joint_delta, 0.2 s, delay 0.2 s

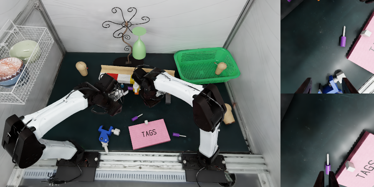R joints 46 110 90 -64 2 100, 273 -34 109, 9 4 -100, -81 -58 -9, 9. L joints -37 74 57 -52 5 7, 223 127 146, 23 -29 -93, -71 -71 4, 49. Camera -153 -1 861, 54 1 -84, 2 -100 0

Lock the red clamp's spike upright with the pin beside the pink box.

R441428471530493439499 L424626411738513571499
